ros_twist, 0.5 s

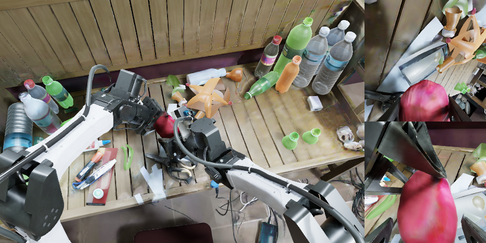R 392 80 108, 53 69 -50, 70 -68 -21, 88. L 431 127 119, 34 -47 -81, 58 -58 58, 57. Camera 52 13 797, 49 5 -87, 11 -99 0

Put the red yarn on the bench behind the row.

right_twist: {linear: {x: -0.001, y: -0.001, z: 0.001}, angular: {x: 0.00, y: -0.01, z: 0.01}}
right_gripper: {position: 0.077}
left_twist: {linear: {x: 0.000, y: 0.000, z: 0.000}, angular: {x: 0.00, y: 0.00, z: 0.00}}
left_gripper: {position: 0.052}
